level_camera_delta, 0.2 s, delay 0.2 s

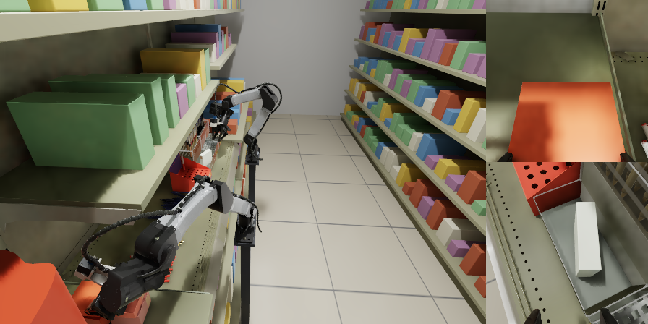R -155 659 1377, -33 71 -63, -88 1 47, 41. L -355 608 381, -85 53 7, 7 -2 100, 69. Camera 804, 0 51 86, 100 0 0

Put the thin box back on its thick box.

R500500500500500500501 L498501499500500501495
